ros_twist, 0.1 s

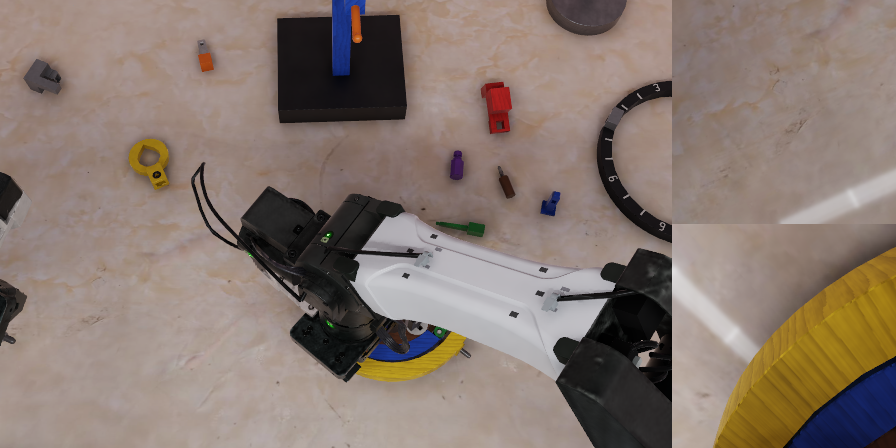R 201 -17 41, -3 -1 -100, 76 -65 -1, 47. L 201 286 172, 38 -18 -91, -41 -91 0, 11. Camera -6 -1 845, 39 0 -92, 0 -100 0

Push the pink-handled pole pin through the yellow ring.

right_twist: {linear: {x: 0.037, y: 0.055, z: 0.000}, angular: {x: 0.03, y: 0.02, z: 0.69}}
right_gripper: {position: 0.036}
left_twist: {linear: {x: 0.000, y: 0.000, z: 0.000}, angular: {x: 0.00, y: 0.00, z: 0.00}}
left_gripper: {position: 0.000}
